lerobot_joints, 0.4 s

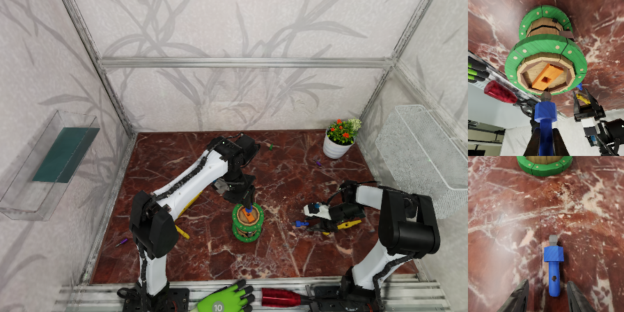R joints -11 100 47 -49 -44 -104, 243 -227 27, -1 71 -70, 100 0 -2, 38. L joints -40 109 106 -83 25 -100, 238 10 192, -21 -37 -90, 86 -51 1, 12. Camera -124 66 885, 63 -1 -78, -1 -100 1
{"right_j1.pos": -11.1, "right_j2.pos": 100.2, "right_j3.pos": 47.4, "right_j4.pos": -48.8, "right_j5.pos": -44.2, "right_j6.pos": -104.1, "right_grip.pos": 41, "left_j1.pos": -40.2, "left_j2.pos": 109.0, "left_j3.pos": 106.4, "left_j4.pos": -82.7, "left_j5.pos": 24.6, "left_j6.pos": -100.3, "left_grip.pos": 12}

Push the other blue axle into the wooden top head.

{"right_j1.pos": -8.5, "right_j2.pos": 101.3, "right_j3.pos": 45.7, "right_j4.pos": -42.5, "right_j5.pos": -44.8, "right_j6.pos": -99.9, "right_grip.pos": 41, "left_j1.pos": -40.2, "left_j2.pos": 109.0, "left_j3.pos": 106.4, "left_j4.pos": -82.7, "left_j5.pos": 24.6, "left_j6.pos": -100.3, "left_grip.pos": 0}
